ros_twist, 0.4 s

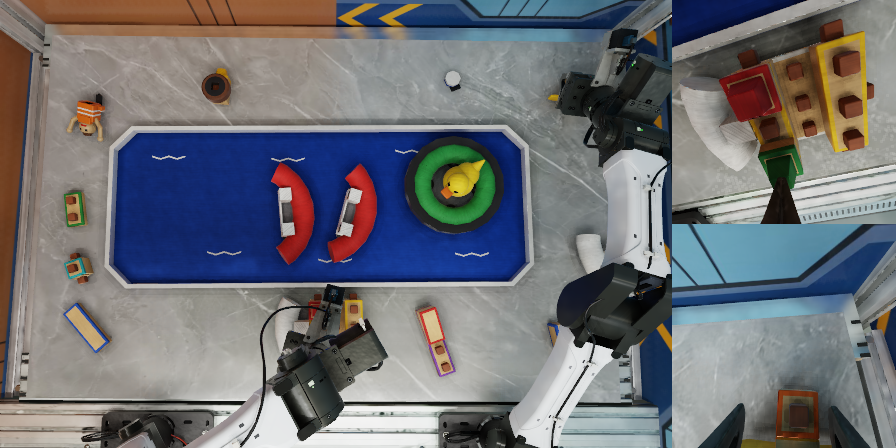R 651 -470 51, 70 -7 -71, -10 -99 0, 57. L 163 14 93, 0 -1 -100, -26 -97 1, 0. Camera 301 -10 860, 10 -1 -100, 1 -100 1

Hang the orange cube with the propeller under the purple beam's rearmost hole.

right_twist: {linear: {x: -0.001, y: 0.000, z: 0.001}, angular: {x: 0.00, y: 0.00, z: 0.00}}
right_gripper: {position: 0.057}
left_twist: {linear: {x: 0.000, y: 0.000, z: 0.000}, angular: {x: 0.00, y: 0.00, z: 0.00}}
left_gripper: {position: 0.000}
